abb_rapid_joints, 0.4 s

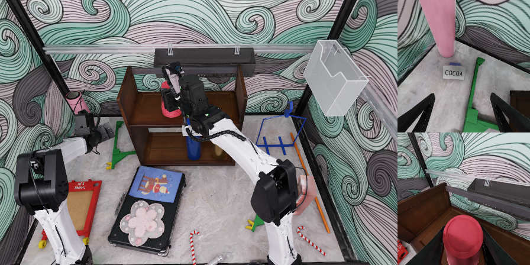R joints 37 115 114 -12 5 3, 498 44 383, 84 50 -21, 51 -86 -2, 58. L joints 7 115 76 -3 -6 -17, 532 388 110, 72 20 -66, 39 -91 15, 96. Camera -127 -54 880, 65 0 -76, -1 -100 -1
T_ROB_R: MoveAbsJ [36.9,115.4,113.9,-11.6,4.9,2.6], vmax, fine, tool0;
T_ROB_R: g_MoveTo 58.3;
T_ROB_L: MoveAbsJ [6.8,115.1,76.0,-3.1,-6.2,-17.1], vmax, fine, tool0;
T_ROB_L: g_MoveTo 96.3;

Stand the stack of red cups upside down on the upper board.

T_ROB_R: MoveAbsJ [36.5,115.9,111.8,-9.6,4.6,2.3], vmax, fine, tool0;
T_ROB_R: g_MoveTo 17.9;
T_ROB_L: MoveAbsJ [8.5,124.0,85.3,-8.1,-8.7,-8.0], vmax, fine, tool0;
T_ROB_L: g_MoveTo 96.0;
